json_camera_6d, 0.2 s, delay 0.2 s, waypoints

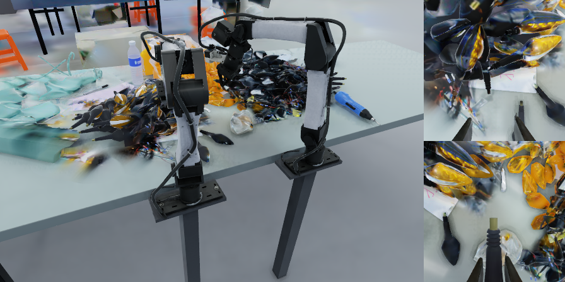R 48 -228 1131, -25 55 80, 58 -58 58, 20. L -146 -137 1050, -14 52 84, 94 -20 28, 42. Camera 678, 1 -81 -59
{"right": {"position": [0.048, -0.228, 1.131], "rotation": [-0.779, -0.602, 0.175, 0.576, -0.578, 0.579], "gripper": 0.020}, "left": {"position": [-0.146, -0.137, 1.050], "rotation": [-0.313, -0.833, 0.457, 0.939, -0.199, 0.281], "gripper": 0.042}}

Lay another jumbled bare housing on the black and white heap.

{"right": {"position": [0.078, -0.289, 1.148], "rotation": [-0.837, -0.547, 0.001, 0.446, -0.680, 0.582], "gripper": 0.000}, "left": {"position": [-0.107, -0.095, 1.044], "rotation": [-0.291, -0.863, 0.412, 0.939, -0.175, 0.297], "gripper": 0.042}}
